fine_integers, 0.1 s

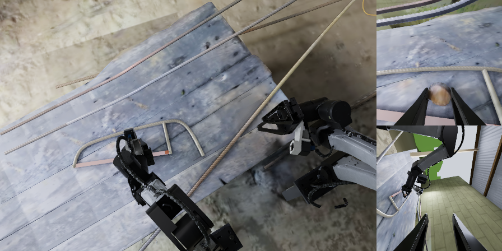R 214 -62 283, 23 96 14, 10 -17 98, 44. L 412 256 35, 77 -23 -60, -28 -96 0, 41. Camera 64 263 1253, 25 -15 -96, -51 -86 0
21365,-6225,28270,3645,19730,23177,4390,41222,25631,3467,26686,-3837,13445,4059

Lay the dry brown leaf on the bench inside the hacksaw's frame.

21346,-6218,28264,3630,19743,23176,4388,41562,25642,3038,26211,-4328,14299,3684
